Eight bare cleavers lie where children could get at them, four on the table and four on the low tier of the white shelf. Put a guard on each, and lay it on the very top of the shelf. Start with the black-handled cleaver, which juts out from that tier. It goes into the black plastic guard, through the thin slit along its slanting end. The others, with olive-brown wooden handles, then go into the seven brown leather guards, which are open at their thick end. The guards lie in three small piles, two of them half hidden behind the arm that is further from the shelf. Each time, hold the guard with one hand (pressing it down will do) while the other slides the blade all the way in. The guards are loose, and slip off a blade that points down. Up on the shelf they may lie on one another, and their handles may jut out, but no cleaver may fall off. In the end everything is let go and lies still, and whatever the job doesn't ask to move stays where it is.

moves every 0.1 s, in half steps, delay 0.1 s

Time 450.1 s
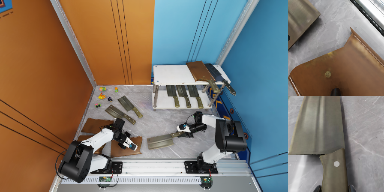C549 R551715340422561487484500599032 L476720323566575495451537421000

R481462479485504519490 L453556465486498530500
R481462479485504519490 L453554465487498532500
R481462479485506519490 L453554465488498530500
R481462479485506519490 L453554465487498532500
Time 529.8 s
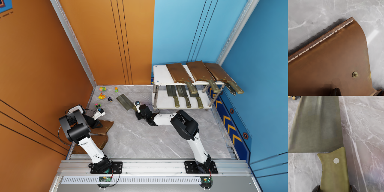C549 R477716394446551567578500563035 L410721356548587509571467438000

R492468506507500510490 L504544484489506503500
R489466506507500510490 L504544484490506505500
R489466506507500510490 L504544484489506506500
R490466507507500510490 L502544483489506506500
R490466507507500510490 L502544483489506506500
R489466506507500510490 L504544484489506503500
R489466506507500510490 L504544484489506503500
R490466507507500510490 L504544484489506506500
R490466507507500510490 L502544483489506506500
R489466506507500510490 L502544483489506506500
R490466507507500510490 L504544484490506505500
R490466507507500510490 L504544484489506503500
R489466506507500510490 L504544484489506506500
R489466506507500510490 L502544483489506506500
R502468489506492508490 L502546483489506506500
R517470470504484507490 L504548481487506505500
R542474438502468507490 L502550480486506506500
R548472416500454508490 L501552479486506506500
R553468405500446508490 L501554479486506506500
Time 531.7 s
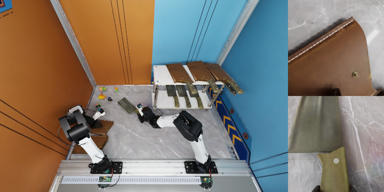C549 R485719383442556559571500570035 L410721356548587509571467438000

R549468403502442510490 L501556479485506508500
R537470395502438513490 L501556479485506508500
R526476387500434511490 L501556479485506508500
R513482381498432511490 L499556477485508508500
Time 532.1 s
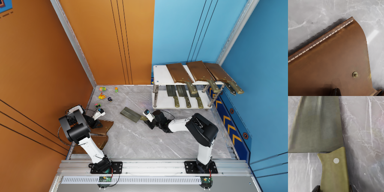C549 R497718368431559541553502585035 L410721356548587509571467438000

R503486377498430511490 L501556479485508508500
R478494395497440509490 L501556479485508508500
R461506412497448506490 L501556479485506508500
R449510447499464501490 L501556479485506508500
